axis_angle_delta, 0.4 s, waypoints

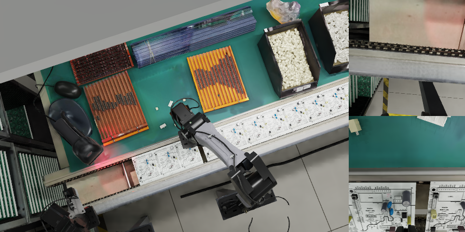R 270 -119 52, -6 0 -100, -1 -100 0, 6. L 142 320 104, 16 2 -99, 10 -100 0, 30. Camera 149 -5 1337, 18 -6 -98, -33 -94 0

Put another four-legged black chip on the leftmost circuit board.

right position: -4.4 4.6 -0.1; rotation: 0.02 -1.00 0.02 3.3; gripper: 0.0
left position: 0.0 0.0 0.0; rotation: -0.23 0.25 -0.94 0.1; gripper: 3.0
